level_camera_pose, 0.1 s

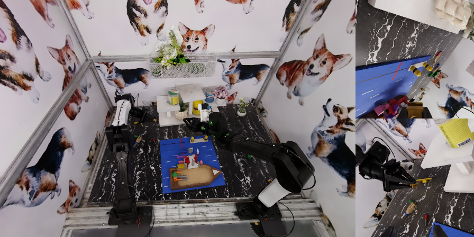R 43 615 533, -74 22 64, 60 64 47, 34. L -162 716 633, 78 61 9, 49 -70 53, 14. Camera 863, -1 75 66, 100 2 0
R511654383426522564560564547034 L460679408578561509549430553014

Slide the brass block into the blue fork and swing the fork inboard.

R509658386421509561541581541035 L464671405583555508535437569000
